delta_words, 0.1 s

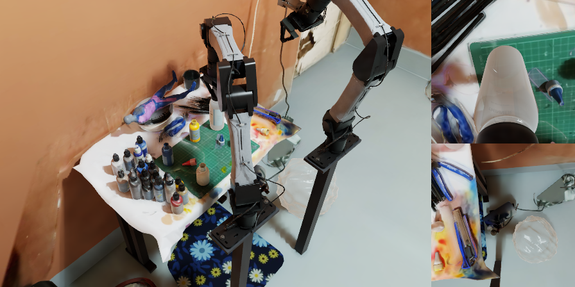R 248 716 1132, -30 90 33, 74 0 67, 92. L 2 864 1009, 0 100 -1, 64 -1 -77, 39. Camera 1018, 0 74 67, 100 0 0

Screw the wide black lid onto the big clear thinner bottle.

R right 0 L right 1 down 1 near 1 tipaway 0 open 19
